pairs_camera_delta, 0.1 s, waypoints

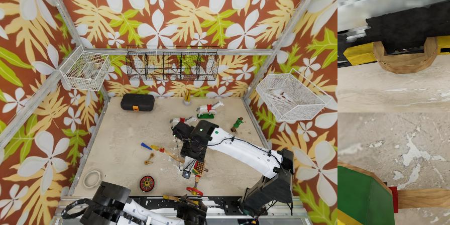R 102 224 641, -6 65 76, -93 -31 19, 4. L 106 385 585, 26 -4 96, -94 -26 24, 61. Camera 799, 0 -63 -78

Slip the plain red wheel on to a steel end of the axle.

R: position x=+0 y=+0 z=+0 rotation rx=+0.2 ry=-0.1 rz=+0.2 grip=-4 | L: position x=+2 y=-3 z=+5 rotation rx=+0.5 ry=+0.2 rz=+0.5 grip=-1
